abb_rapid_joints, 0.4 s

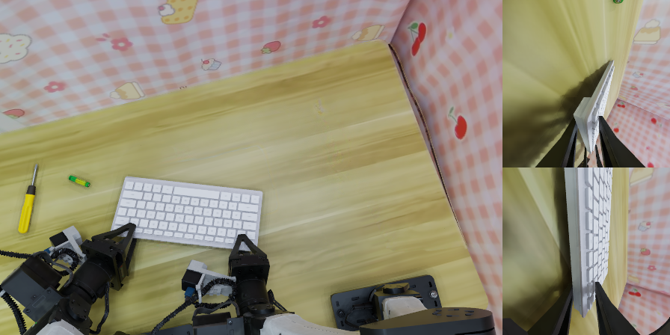R joints 84 99 39 -21 50 2, 155 16 28, 78 2 -63, 62 -21 76, 30. L joints 34 69 10 -8 49 -40, 218 223 28, 63 -48 -61, 58 -22 78, 29. Camera 141 0 758, 22 -4 -98, -19 -98 0
T_ROB_R: MoveAbsJ [84.2,99.2,38.6,-21.1,50.4,2.1], vmax, fine, tool0;
T_ROB_R: g_MoveTo 29.8;
T_ROB_L: MoveAbsJ [33.6,69.1,10.3,-7.8,48.6,-40.0], vmax, fine, tool0;
T_ROB_L: g_MoveTo 28.7;

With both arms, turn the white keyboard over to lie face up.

T_ROB_R: MoveAbsJ [88.5,99.6,40.4,-27.0,50.6,7.2], vmax, fine, tool0;
T_ROB_R: g_MoveTo 28.1;
T_ROB_L: MoveAbsJ [41.2,68.5,12.9,-17.8,48.2,-32.9], vmax, fine, tool0;
T_ROB_L: g_MoveTo 28.2;
